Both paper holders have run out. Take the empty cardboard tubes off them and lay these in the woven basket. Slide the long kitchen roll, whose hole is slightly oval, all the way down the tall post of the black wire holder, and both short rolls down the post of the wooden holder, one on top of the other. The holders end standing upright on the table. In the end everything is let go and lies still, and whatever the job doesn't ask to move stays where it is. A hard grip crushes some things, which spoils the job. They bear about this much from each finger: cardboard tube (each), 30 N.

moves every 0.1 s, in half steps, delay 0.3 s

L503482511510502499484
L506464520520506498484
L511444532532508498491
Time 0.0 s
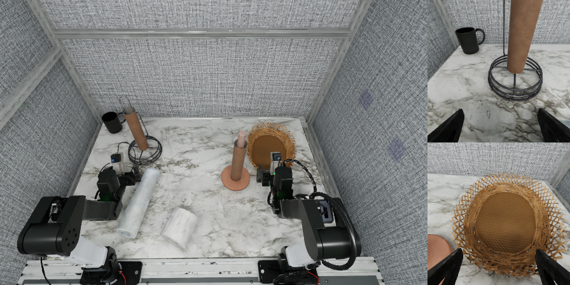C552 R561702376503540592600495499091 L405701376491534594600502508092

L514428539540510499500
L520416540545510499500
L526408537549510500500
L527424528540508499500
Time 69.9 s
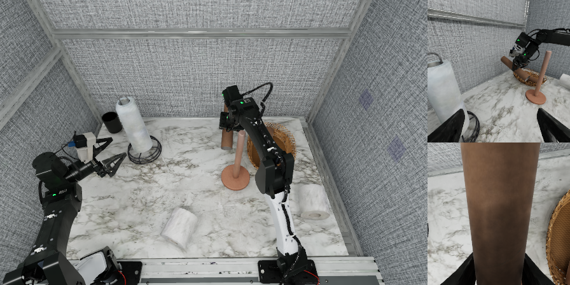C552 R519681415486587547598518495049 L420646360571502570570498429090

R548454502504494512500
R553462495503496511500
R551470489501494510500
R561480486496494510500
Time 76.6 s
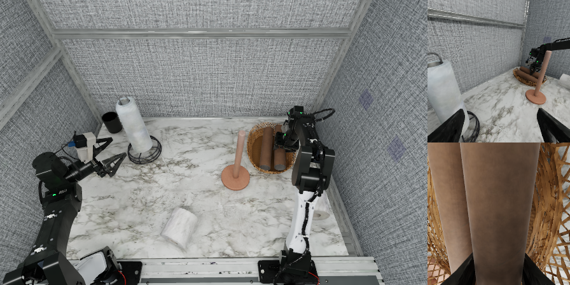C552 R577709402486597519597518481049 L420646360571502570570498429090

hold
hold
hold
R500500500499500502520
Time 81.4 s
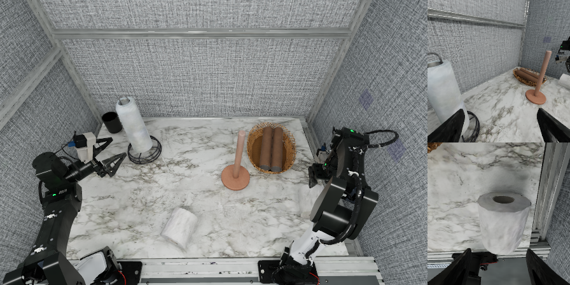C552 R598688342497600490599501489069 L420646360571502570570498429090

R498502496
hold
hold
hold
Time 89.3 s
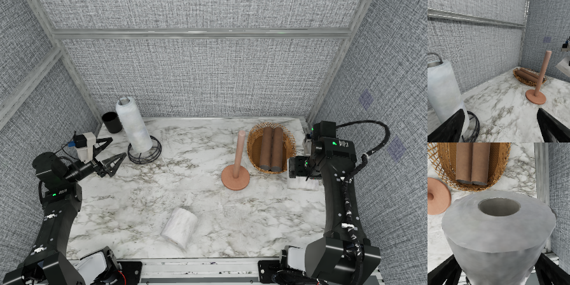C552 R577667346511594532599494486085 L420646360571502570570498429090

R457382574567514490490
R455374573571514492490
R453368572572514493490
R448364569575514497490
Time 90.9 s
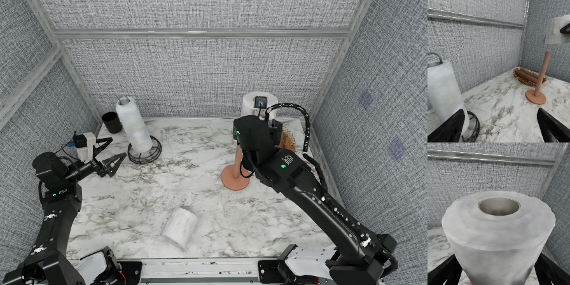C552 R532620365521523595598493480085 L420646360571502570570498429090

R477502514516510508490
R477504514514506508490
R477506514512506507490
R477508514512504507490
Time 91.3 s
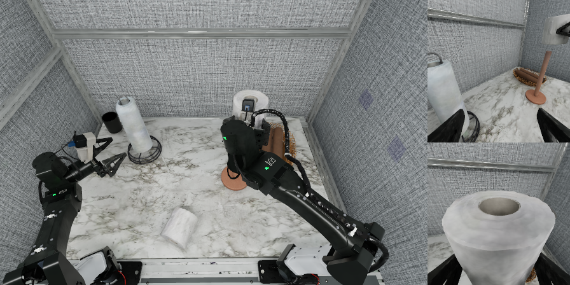C552 R526621366524516596597494477085 L420646360571502570570498429090

R477510514510504506490
R475510513510504506490
R478506512510504506490
R483504513510504506490
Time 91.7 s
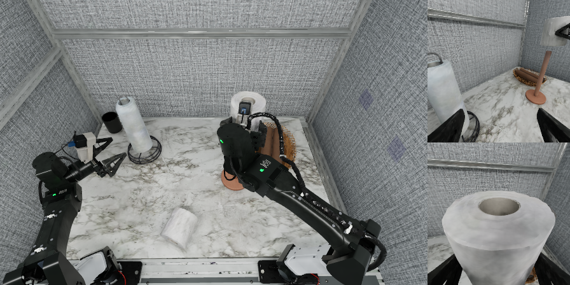C552 R524622367524514596597495476085 L420646360571502570570498429090

R485500512509504508490
R488498512509504508490
R488498512507504507490
R488498512507504507490
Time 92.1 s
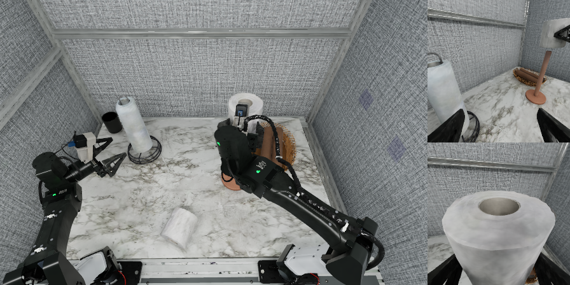C552 R523624367524514596597494476084 L420646360571502570570498429090

R489498510507502507490
R491494506507502507490
R498490503507502507490
R499490502506500506490
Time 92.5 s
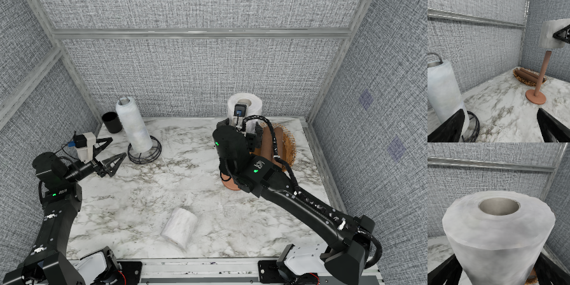C552 R522625368525513596597495475084 L420646360571502570570498429090

R500494500
hold
hold
hold
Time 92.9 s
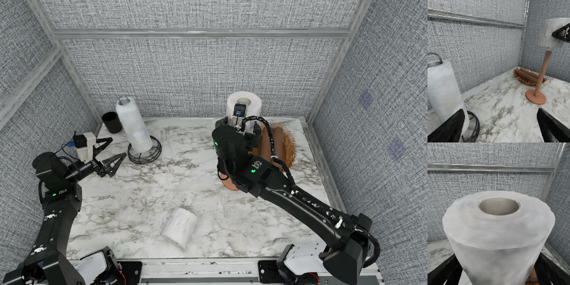C552 R521623368526511596597499474084 L420646360571502570570498429090

R506506494
R511512490
R512518488
R515514488
R511510490504500505490
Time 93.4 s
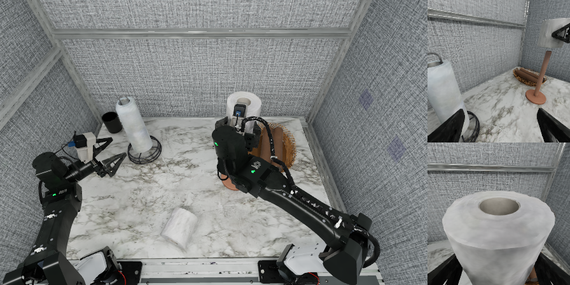C552 R521626368526511596597497474084 L420646360571502570570498429090

R507512493505500508490
R505516496505500508490
R505520496505500508490
R505532496506500509490
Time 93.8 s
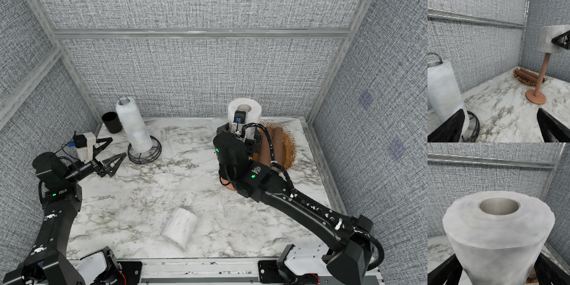C552 R522630367526512596597496474084 L420646360571502570570498429090

R505540496508500510490
R505554496508500510490
R504558498508500510490
R504536498509500512490
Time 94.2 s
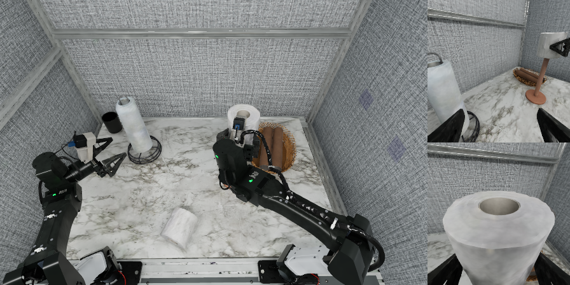C552 R523639367526512596597495474084 L420646360571502570570498429090

R503536499509500512490
R500542500509500512490
R499542502508500510490
R498554503506500509490
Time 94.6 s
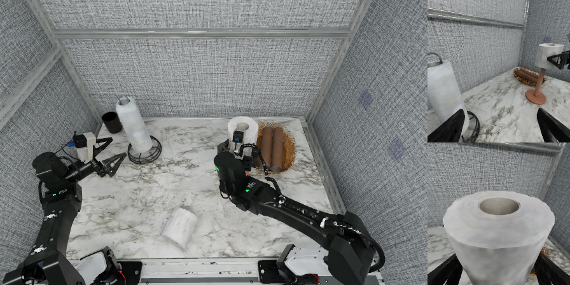C552 R523650366526512596597496474084 L420646360571502570570498429090

R497560505506500509490
R498552503506500506490
R497556505506500506490
R497558505505500508490
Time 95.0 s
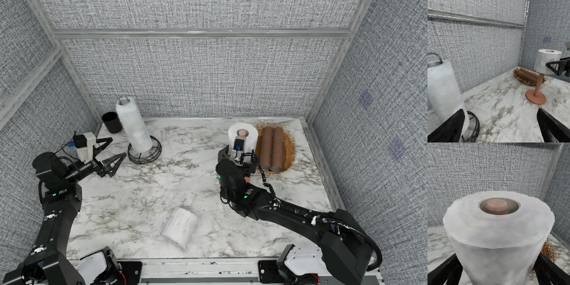C552 R524658366526511596597498474084 L420646360571502570570498429090

R498550503505500508490
R498558503503500507490
R498560503505500508490
R498552503505500508490
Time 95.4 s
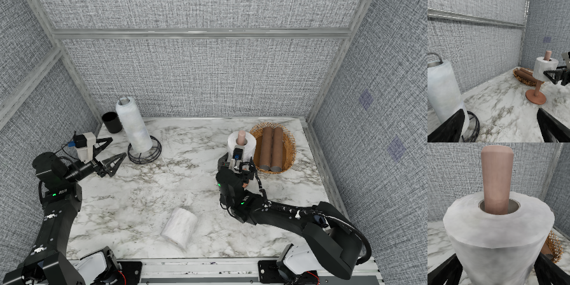C552 R524671366526511596597497474084 L420646360571502570570498429090

R498560503505500508490
R498562503506500509490
R498552503506500509490
R498552503505500508490
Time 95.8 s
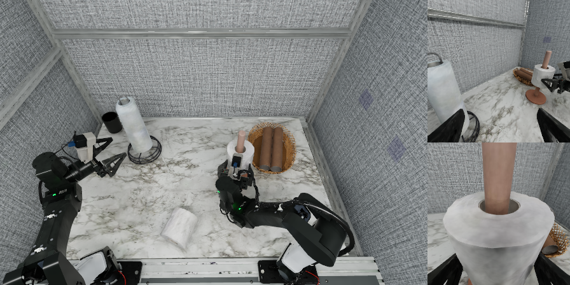C552 R524681366526511596597497474084 L420646360571502570570498429090

R498542503508500510490
R498546503506500509490
R501536503505500508490
R501524503505500508490
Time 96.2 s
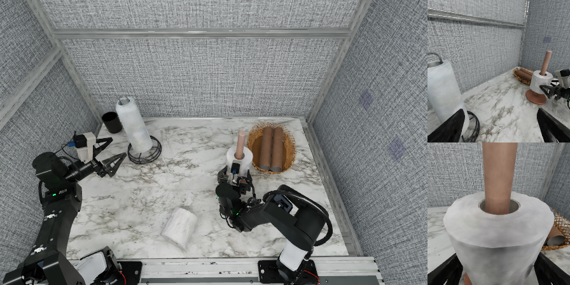C552 R523691366526511596597497474084 L420646360571502570570498429090

R499516502505500508490
R499524502502500504490
R502528501
R502526501500500500490
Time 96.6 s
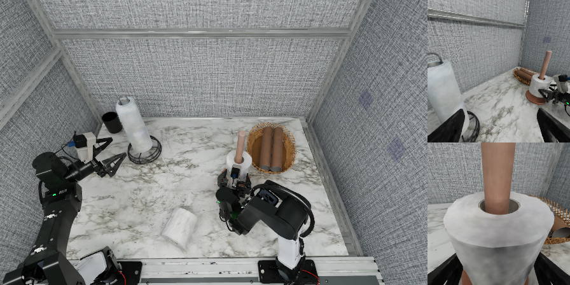C552 R523697366526510596597499474084 L420646360571502570570498429090

R502522501
R502520501498500499490
R502520501
R502518501
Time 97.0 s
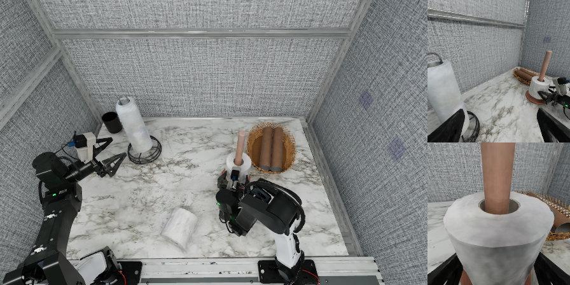C552 R523701366526510596597499474083 L420646360571502570570498429090

R502516501
R502512501
R502508501
R502508501
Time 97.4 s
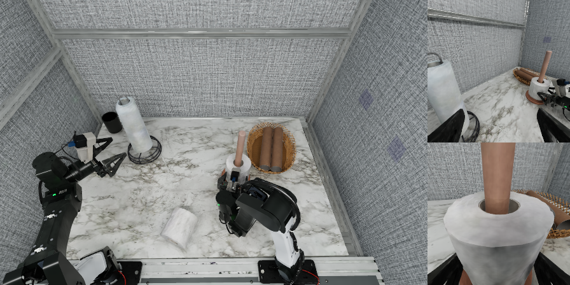C552 R523703366526510596597498474083 L420646360571502570570498429090

R502508501
R502508501
R500508500
R500506500
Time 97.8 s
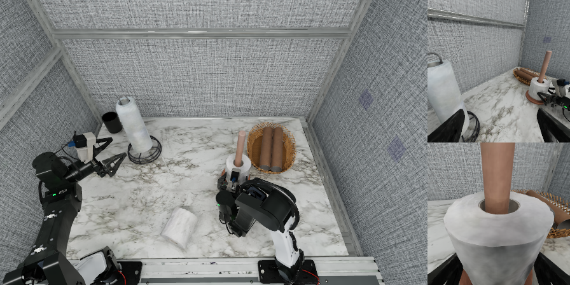C552 R523703366526510596597499474083 L420646360571502570570498429090

hold
hold
hold
hold
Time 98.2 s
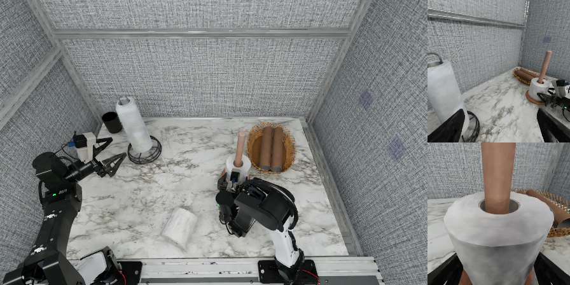C552 R523704366526511596597498474083 L420646360571502570570498429090

R500500500500498500514
R500500500500498500508
R500500500500498500506
hold
hold
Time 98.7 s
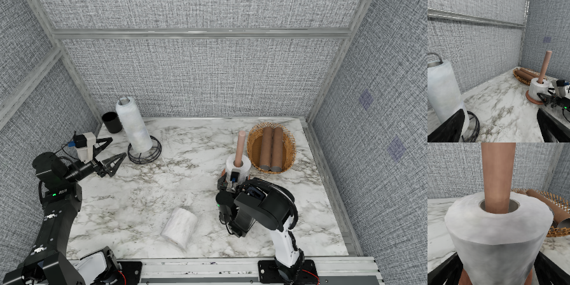C552 R523704366526511596597498474087 L420646360571502570570498429090

hold
R497494475497502498500
R494486449496504495500
R488478432495502497500
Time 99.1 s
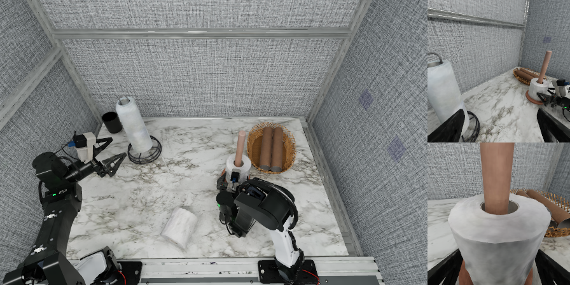C552 R523704366525510596597499475090 L420646360571502570570498429090

R484472427496502500500
R490482444490502501500
R496496460485502502500
R501508472480502502500
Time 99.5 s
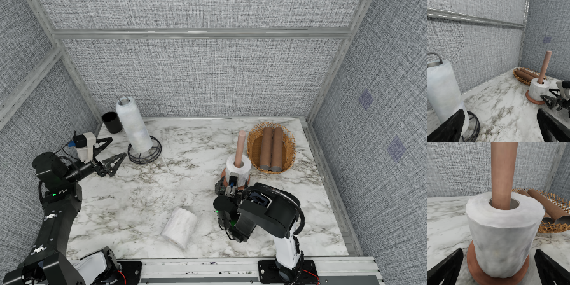C552 R520701358521512597598499479090 L420646360571502570570498429090

R498510477477502502500
R490506478476500504500
R487504475474498505500
R488502474471498505500
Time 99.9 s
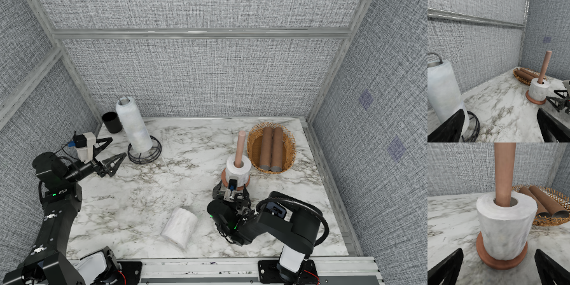C552 R518700353520519596598502479090 L420646360571502570570498429090

R487500471468498506500
R484496469465500507500
R482492468463500507500
R474488463458502507500
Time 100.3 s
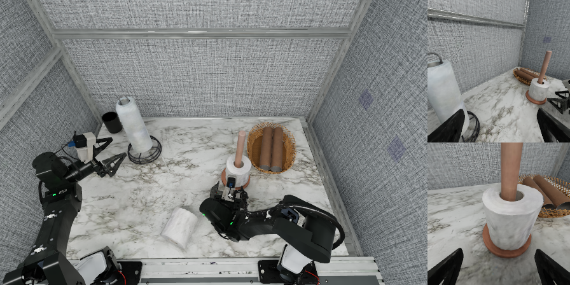C552 R515699351517530594598505480090 L420646360571502570570498429090

R471486459453502508500
R463480454448502508500
R460484450444504508500
R461492441441504504500
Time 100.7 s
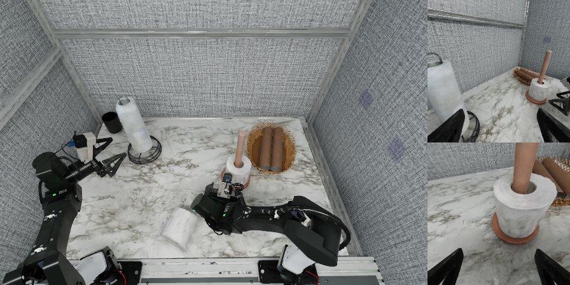C552 R507696349513549586597510480090 L420646360571502570570498429090

R464496433440506503500
R468494426439506500500
R468486422439508500500
R469482417442510499500
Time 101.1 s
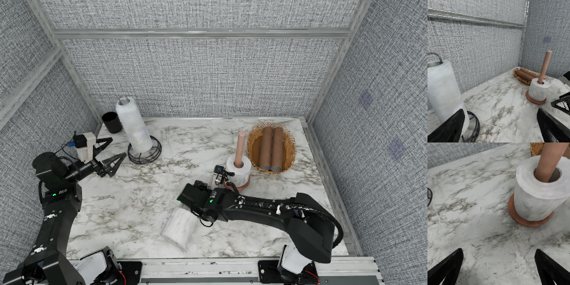C552 R497691345507567574596516477090 L420646360571502570570498429090

R469482413442510499500
R488490427455508493500
R490494425455508493500
R483492424453508492500
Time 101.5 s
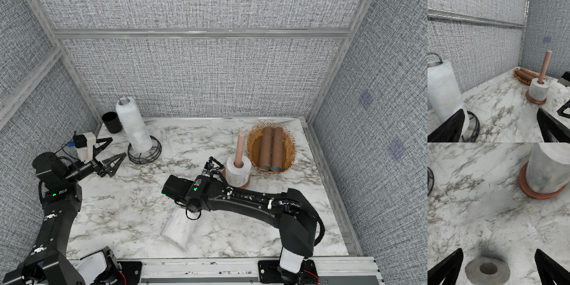C552 R484687336501586551594518469090 L420646360571502570570498429090

R485492437462506493500
R482494435459506494500
R490498435459506491500
R487498441462504493500
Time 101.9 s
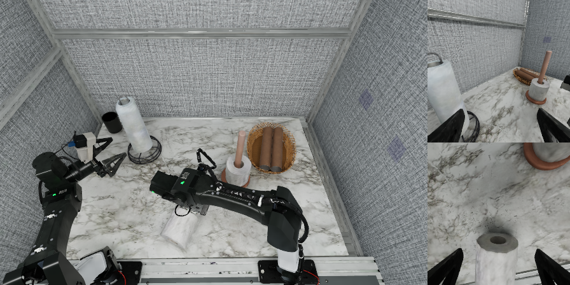C552 R478685330499593536592515464090 L420646360571502570570498429090

R493500442465504492500
R501502444466504491500
R502500452470504491500
R504500455473504490500
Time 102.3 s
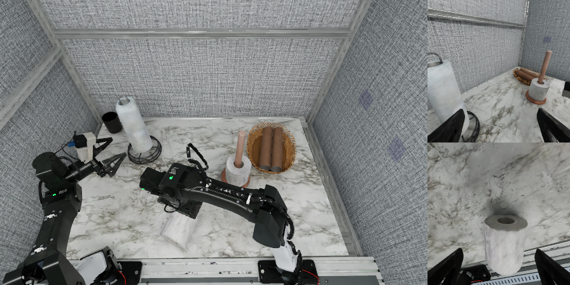C552 R471685324496598519591511460090 L420646360571502570570498429090

R511500462479502489500
R511502467481502488500
R513504471483502490500
R511506471483504490500
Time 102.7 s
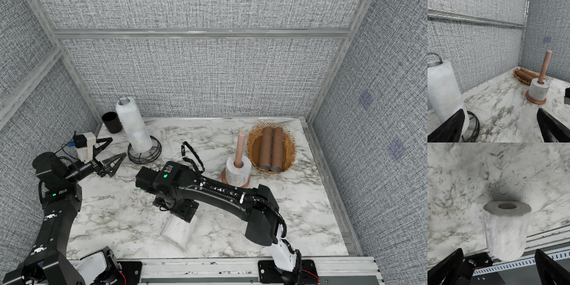C552 R467686319495600505590507457090 L420646360571502570570498429090

R511506474483504490500
R513502480487502490500
R518500483490502489500
R522498483494502487500
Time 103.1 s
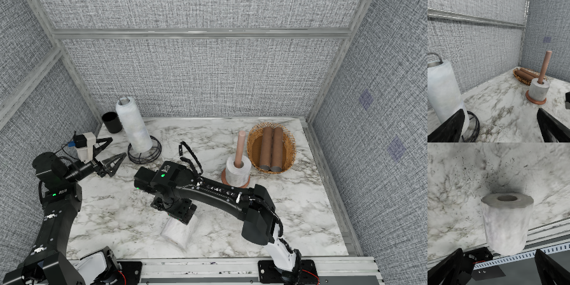C552 R466687317494600500590505456090 L420646360571502570570498429090

R523496486496500488500
R522496488496500488500
R523498489496500488500
R522498490497500489500
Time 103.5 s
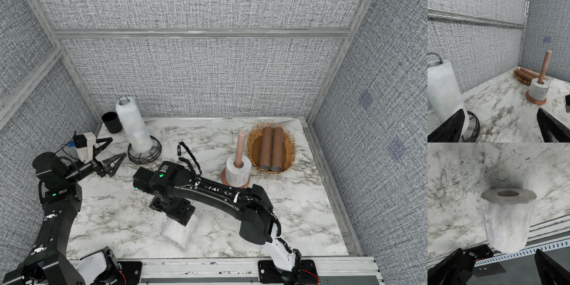C552 R465688315494600497589504455090 L420646360571502570570498429090

R519500493498500492500
R513500494499500494500
R507500497
hold
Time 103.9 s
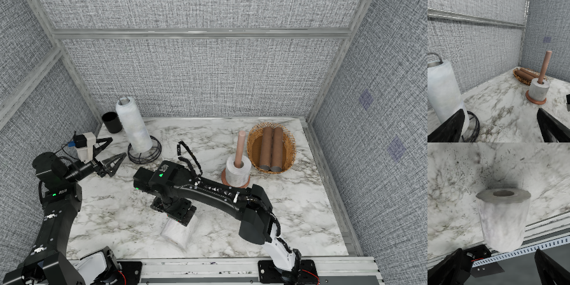C552 R467687315497600495589501455090 L420646360571502570570498429090

hold
hold
hold
R494522499502496501500
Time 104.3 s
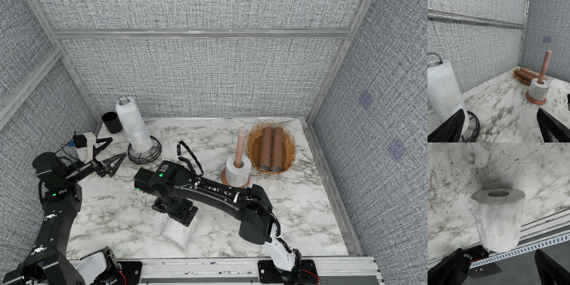C552 R468687314499600494589499455090 L420646360571502570570498429090

R487544499502492504500
R489564495502492504500
R487560499503492507500
R485540502505494510500
R480524506506494513500
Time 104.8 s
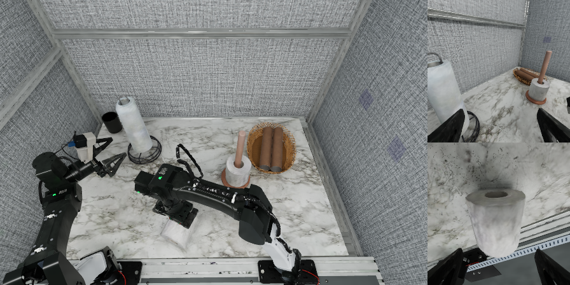C552 R469694313502600493590495456090 L420646360571502570570498429090

R481516507506496513500
R488514504505496510500
R496506502505496508500
R503504499502496504500
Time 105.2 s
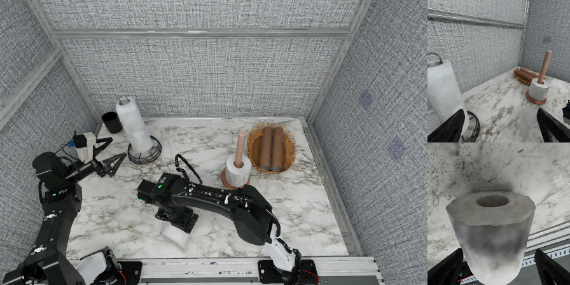C552 R468701312502600493590495457090 L420646360571502570570498429090

R508504498
R509506496
R509508496
R512512496
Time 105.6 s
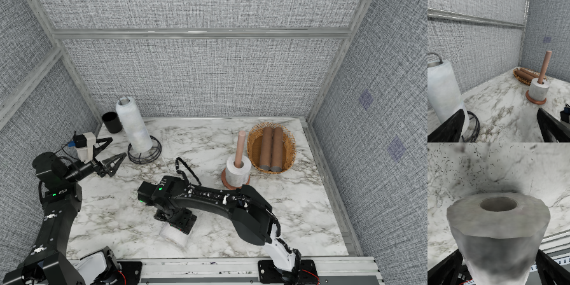C552 R466705313499600494590499457090 L420646360571502570570498429090

R509510496
R509508496
R509506496
R509504496
